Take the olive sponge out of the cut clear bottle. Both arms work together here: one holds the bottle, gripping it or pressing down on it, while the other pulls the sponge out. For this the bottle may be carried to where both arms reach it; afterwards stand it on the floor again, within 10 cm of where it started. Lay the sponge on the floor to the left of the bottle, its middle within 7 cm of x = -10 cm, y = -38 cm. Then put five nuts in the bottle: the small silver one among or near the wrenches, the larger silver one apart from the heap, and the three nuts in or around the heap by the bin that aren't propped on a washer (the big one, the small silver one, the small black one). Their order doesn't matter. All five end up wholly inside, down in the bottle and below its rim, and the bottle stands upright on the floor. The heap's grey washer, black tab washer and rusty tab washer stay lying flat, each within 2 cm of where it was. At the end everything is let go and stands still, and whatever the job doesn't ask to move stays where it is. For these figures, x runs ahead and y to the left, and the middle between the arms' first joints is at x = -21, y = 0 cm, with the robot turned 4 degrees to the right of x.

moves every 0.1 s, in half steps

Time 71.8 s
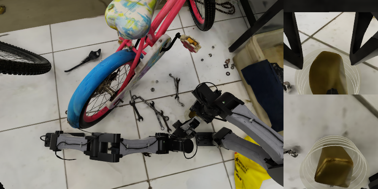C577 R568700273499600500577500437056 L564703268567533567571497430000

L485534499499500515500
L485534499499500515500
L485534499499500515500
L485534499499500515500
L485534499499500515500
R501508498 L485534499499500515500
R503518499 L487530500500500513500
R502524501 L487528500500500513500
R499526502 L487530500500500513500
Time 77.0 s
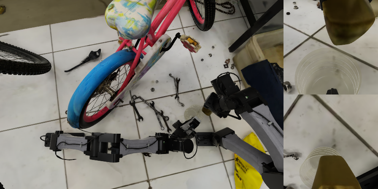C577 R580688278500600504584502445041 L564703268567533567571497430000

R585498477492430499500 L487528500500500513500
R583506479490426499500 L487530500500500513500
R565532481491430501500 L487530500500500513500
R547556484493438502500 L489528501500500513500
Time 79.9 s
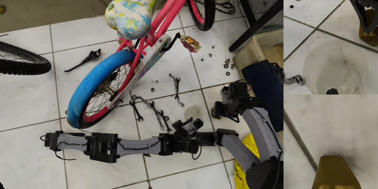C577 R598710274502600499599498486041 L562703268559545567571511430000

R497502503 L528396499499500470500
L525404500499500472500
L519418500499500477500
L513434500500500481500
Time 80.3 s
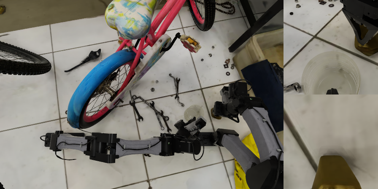C577 R598710275502600499599498486041 L564698268561543567571508430000

L511438499500500481500
L511438499500500481500
L511440499500500481500
L511440499499500483500
L510440501499500483500
L509440499499500483500
L509442499499500483500
L509440499499500483500
L510440501499500483500
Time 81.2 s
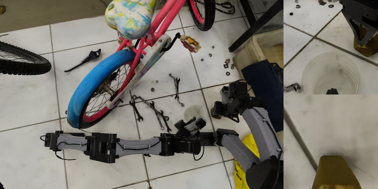C577 R598710275501600499599499486041 L564698268561543567571508430000

L509440499499500483500
R500500500499500502540 L492418491499504485500
R500500500499500502540 L475396481496506486500
R503498499500500500534 L463382477496508488500
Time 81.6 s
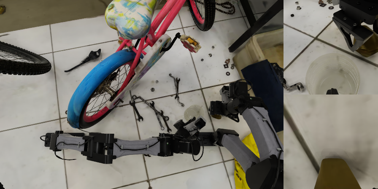C577 R597711276499600500599501486083 L562693268562542566571506429000

R501468498499496497511 L447392468495510490500
R499438497499496497506 L432424457495512496500
R497410497499494496500 L420458449494516504500
R499418496499494496500 L447476457495512503500
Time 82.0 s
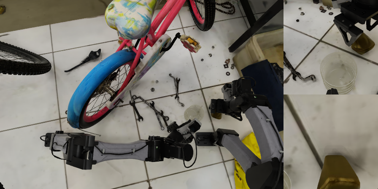C577 R597704278499600502599501487091 L552682263565544562567505426000

R486434485497486497500 L448474460496512501500
R475450475492478498500 L439468461494512500500
R463448477493470496500 L421466457492514504500
R476454484497478497500 L444460465494512498500
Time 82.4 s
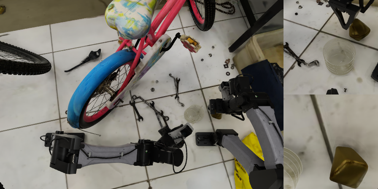C577 R592698277498600501600502500091 L542679257567548557562505422000

R477460486497480495500 L443458462494512498500
R475468486497478495500 L433472461495514503500
R468468487497472495500 L418480454494516506500
R480472491499480496500 L438480463494512504500
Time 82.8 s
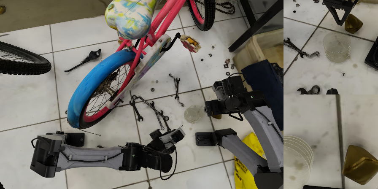C577 R587696277498600501599502513091 L534676253570550552558504419000

R482474492497482495500 L438474463494512504500
R477474493497478495500 L430480462494512506500
R468472494497472495500 L413486457494514511500
R478474495499480496500 L432488465496512507500
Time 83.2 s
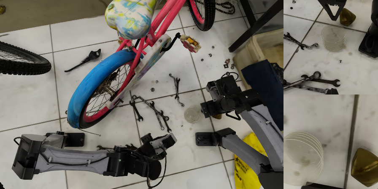C577 R581694277498600500596502527091 L524671246572552546552503415000

R479476493499480496500 L433484467496510507500
R477476493500476494500 L427490466495512509500
R468474494500470494500 L412494461494514511500
R480474496500478494500 L430494469495510509500
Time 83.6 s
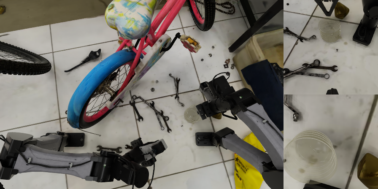C577 R576693276498600500592502540091 L514667241573555540547502412000

R482474498500478494500 L430490469495510509500
R480474498500474494500 L426494467496510511500
R473474498500470494500 L416498462496514513500
R482476496500476494500 L427498472497510510500
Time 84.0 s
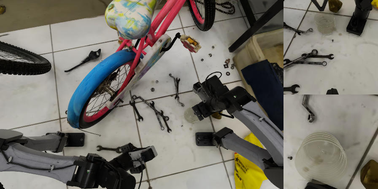C577 R571692277498600500586502551091 L505663235574558534541501409000

R486476498500480494500 L435500479497508510500
R489476496502482494500 L442508483499506510500
R488476498502482494500 L445512482499506510500
R492478498502484494500 L451510484499506510500
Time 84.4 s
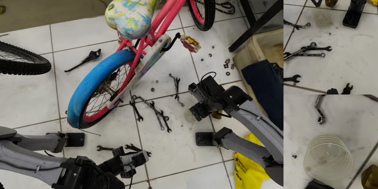C577 R567691277498600500581502559091 L498661232574560531538501407000

R496480499500486494500 L458508488498506508500
R499480497500488494500 L463508492498504508500
R499480497502488494500 L466508493498504506500
R499480497502490494500 L467508491500504506500
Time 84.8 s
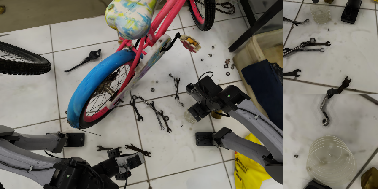C577 R566691277498600499578502563091 L495661230573562529536500407000

R499480497502490494500 L469508492501504504500
R498480499502490494500 L469508492501504504500
R503480499502492494500 L474510496
R504480499502494494500 L479510499
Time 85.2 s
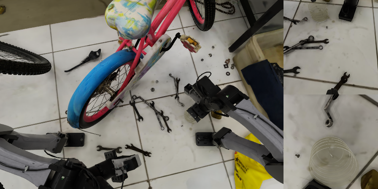C577 R565691277498600499576502565091 L492660229573562527534500406000

R506480500502496494500 L485512501
R507482498502498494500 L487512502
R507482498502498494500 L487512502
R507482498500498494500 L487512502
R507482498502498494500 L487512502
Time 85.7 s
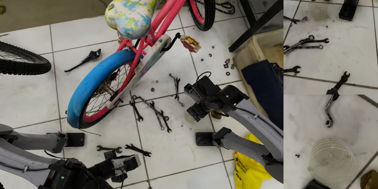C577 R564690277498600499575502566091 L492660229573562527534500406000

R507482498502498494500 L487512502
R508482496502498494500 L487512502
R508482496502498494500 L487510502
R507482498502498494500 L489508501
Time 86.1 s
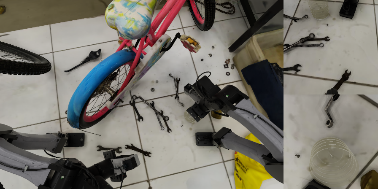C577 R564690277498600499575502566091 L491661229573563527534501406000

R509482499502498494500 L494502500
R509482499502498494500
R509482499502498494500 L497502501
R509482497502498494500 L497502503
R509482499502498494500
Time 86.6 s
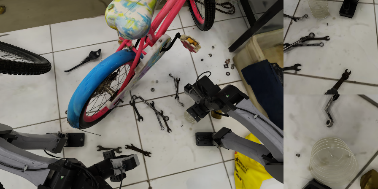C577 R564690277498600499575502566091 L491662229573563527534501406000

R507484498
R507486498
R507488498
R509488499
R509488499
R509488499
R509488499
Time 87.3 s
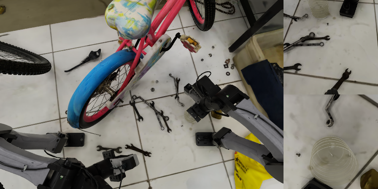C577 R564690277498600499575502566091 L490662229573563527534501406000

R509488499
R506490500
R506494500
R504496499
